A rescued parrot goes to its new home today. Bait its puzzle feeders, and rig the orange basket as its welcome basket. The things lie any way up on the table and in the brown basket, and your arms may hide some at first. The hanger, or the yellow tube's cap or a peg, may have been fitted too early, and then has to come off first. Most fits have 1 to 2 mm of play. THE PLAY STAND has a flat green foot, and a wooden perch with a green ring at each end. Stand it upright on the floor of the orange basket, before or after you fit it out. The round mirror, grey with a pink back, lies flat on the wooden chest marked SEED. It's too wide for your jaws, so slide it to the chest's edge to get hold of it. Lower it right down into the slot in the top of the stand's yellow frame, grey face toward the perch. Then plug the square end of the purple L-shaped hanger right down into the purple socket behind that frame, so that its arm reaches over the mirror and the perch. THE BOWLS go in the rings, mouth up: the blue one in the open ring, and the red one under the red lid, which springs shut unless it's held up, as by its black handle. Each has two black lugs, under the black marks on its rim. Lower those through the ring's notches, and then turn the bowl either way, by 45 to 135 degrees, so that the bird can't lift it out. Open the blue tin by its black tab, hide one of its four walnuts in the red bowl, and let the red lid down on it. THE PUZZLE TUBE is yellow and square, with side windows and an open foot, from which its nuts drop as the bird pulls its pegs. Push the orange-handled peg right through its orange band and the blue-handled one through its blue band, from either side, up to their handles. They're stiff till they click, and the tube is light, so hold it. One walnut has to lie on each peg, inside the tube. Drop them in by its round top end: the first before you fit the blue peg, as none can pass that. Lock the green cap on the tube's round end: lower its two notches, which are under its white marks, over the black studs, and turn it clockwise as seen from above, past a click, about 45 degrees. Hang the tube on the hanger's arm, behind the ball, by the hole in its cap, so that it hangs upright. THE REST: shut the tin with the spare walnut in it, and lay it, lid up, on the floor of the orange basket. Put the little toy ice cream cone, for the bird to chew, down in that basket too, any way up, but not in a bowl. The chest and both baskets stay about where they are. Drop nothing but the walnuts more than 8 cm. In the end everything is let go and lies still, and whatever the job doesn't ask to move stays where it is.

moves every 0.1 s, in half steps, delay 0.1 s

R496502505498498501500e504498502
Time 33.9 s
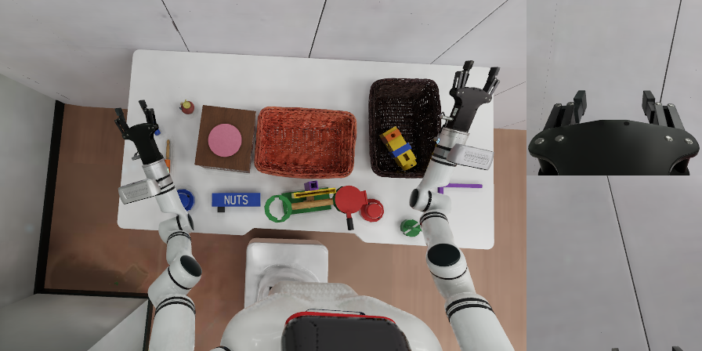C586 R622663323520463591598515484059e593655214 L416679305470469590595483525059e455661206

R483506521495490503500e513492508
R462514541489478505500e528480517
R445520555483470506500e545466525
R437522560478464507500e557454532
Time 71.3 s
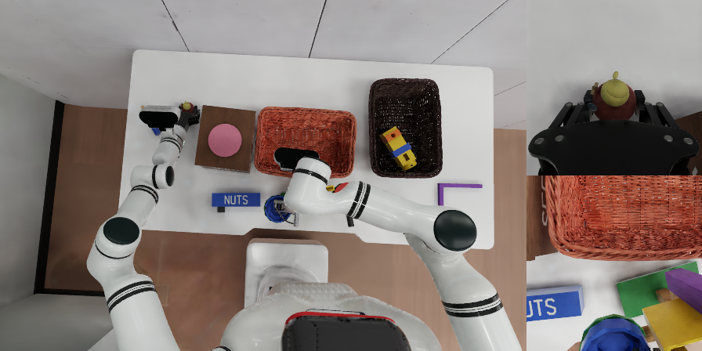C586 R517704240499598482600500492016e567614236 L438732320502571570600500497041e434630228

R504432514 L493430493499498496490
R507414522510492501500 L476416489495496489490
R511406528518486502500 L468412487490494480490
R513402535524480504500 L451414480483490478490
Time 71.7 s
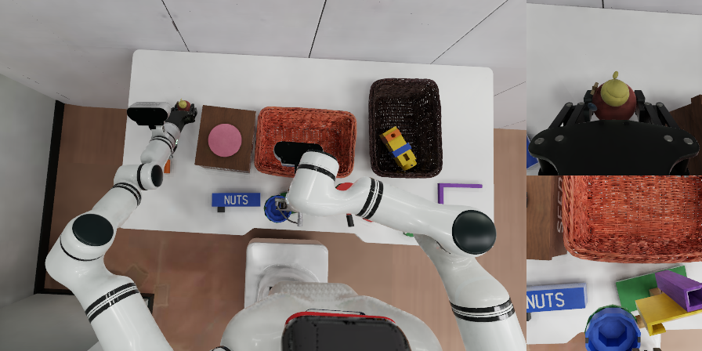C586 R518693242499599484600500495016e568608237 L439721317506573569600495498041e430617230

R516402540527478504500 L443424471479488475490
R516408542529476505500 L451428470478486474490
R517414544529476505500 L458432465475480473490
R514426543528478503500 L479432471476480475490
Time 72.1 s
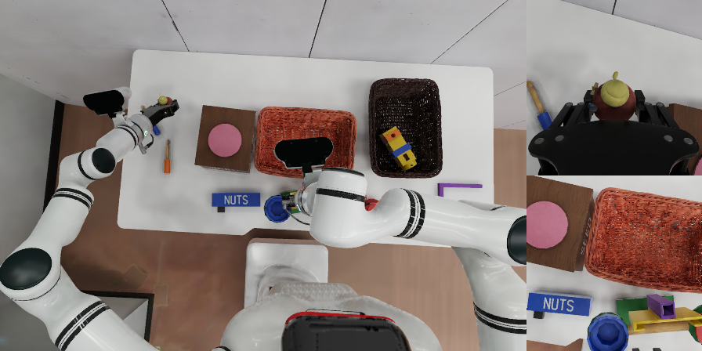C586 R520674248496600501599503512016e574596238 L431704314515579560597477506041e417609220

R512432544530478502500 L492428481480480477490
R511444546530476502500 L508434483480478480490
R512450547530476502500 L517440482479476483490
R509464547530476502500 L531450482480474487490
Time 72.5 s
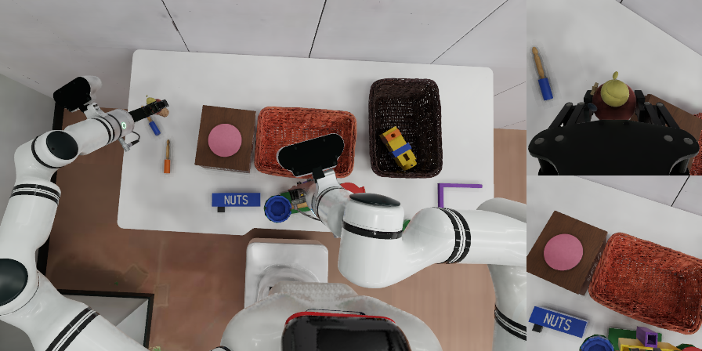C586 R522661256493598520595501530016e579588237 L429692308521585549589463527041e417599219

R507472548528476503500 L541458483479474490490
R507484548528478503500 L556470483478476493490
R508492549528478503500 L561476484480474494490
R509506547527476501500 L572488482482474498490
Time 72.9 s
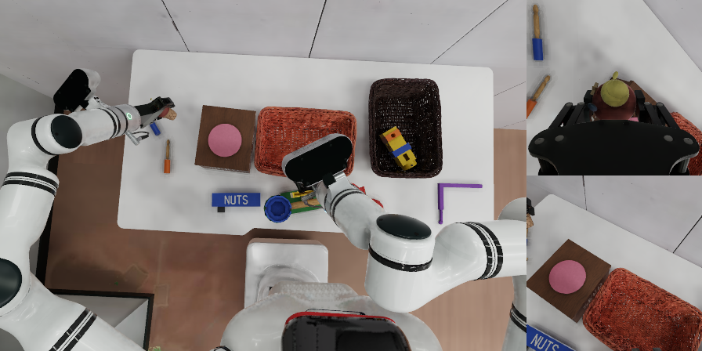C586 R522655266485591539587494548016e587586237 L438684303518591538575462554041e422589222

R509514547526478500500 L574492482483474499490
R507512529516486499500 L554494491490486499490
R506516524514486500500 L554502491491488501490
R506522532520482501500 L558512483487478502490
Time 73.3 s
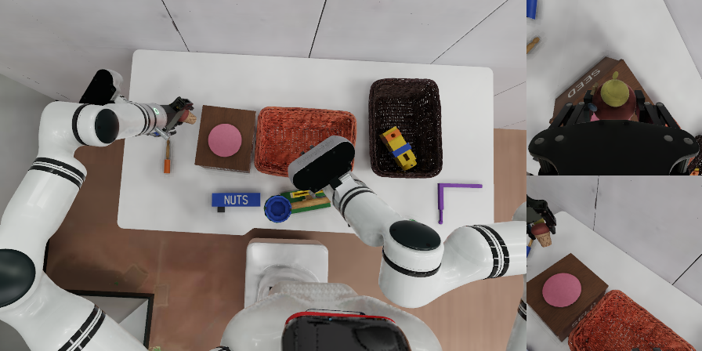C586 R523657274478584550580485559016e594590237 L449683300514594531563468571041e429583227

R509524528516486502500 L563508487488486500490
R508524526514484500500 L562510488488486500490
R508530531517480501500 L561518484487478502490
R509530525514484500500 L564516485488484500490
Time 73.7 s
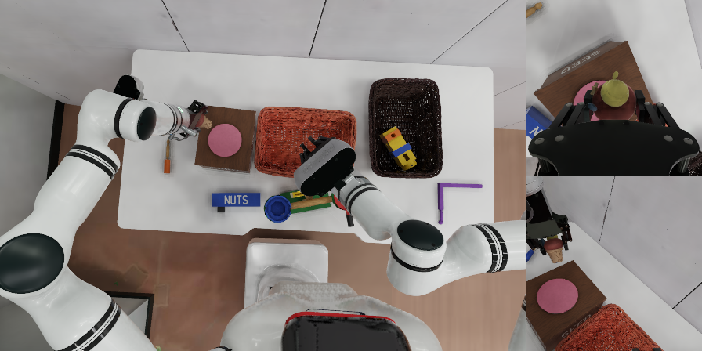C586 R524661279472578556573479566016e599594237 L458685298510596525553474581041e436581231

R510532522513484501500 L562518486488484500490
R508534523516480502500 L563524483488478500490
R513536523513484501500 L565522482488482500490
R512534518513482501500 L565524482488482500490
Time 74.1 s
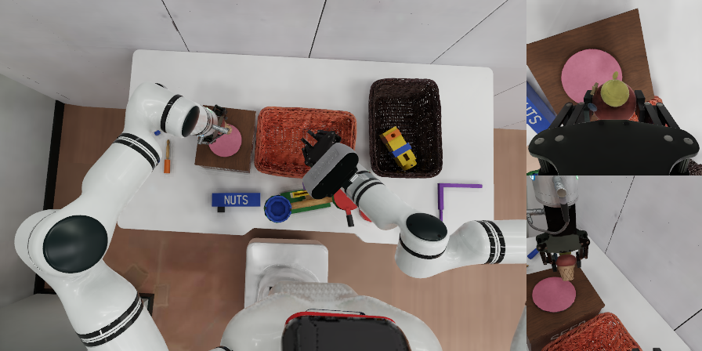C586 R525668284462570560562471573016e608602234 L472689294506598517537482591041e447582237

R510534520514478500500 L565528482490476499490
R515534516512482500500 L563528480489480498490
R515530516511482502500 L560528482489480498490
R514532515511478502500 L563530483489476498490
